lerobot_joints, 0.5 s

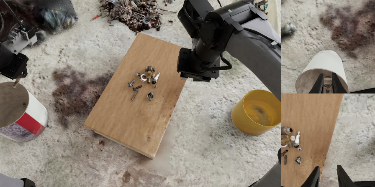R joints 28 103 102 -79 1 37, 326 -138 200, 15 8 -99, -16 -98 -10, 31. L joints 6 96 94 -77 0 30, 341 350 202, 18 3 -98, -39 -92 -10, 16. Camera 2 -3 723, 46 1 -89, 0 -100 -1
{"right_j1.pos": 27.6, "right_j2.pos": 102.8, "right_j3.pos": 102.1, "right_j4.pos": -78.9, "right_j5.pos": 0.7, "right_j6.pos": 37.1, "right_grip.pos": 34, "left_j1.pos": 5.9, "left_j2.pos": 96.3, "left_j3.pos": 94.4, "left_j4.pos": -76.8, "left_j5.pos": 0.2, "left_j6.pos": 29.6, "left_grip.pos": 17}

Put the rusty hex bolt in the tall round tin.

{"right_j1.pos": 37.8, "right_j2.pos": 107.5, "right_j3.pos": 108.2, "right_j4.pos": -80.9, "right_j5.pos": 0.1, "right_j6.pos": 45.3, "right_grip.pos": 34, "left_j1.pos": 18.0, "left_j2.pos": 87.0, "left_j3.pos": 83.3, "left_j4.pos": -70.0, "left_j5.pos": 0.9, "left_j6.pos": 14.8, "left_grip.pos": 11}
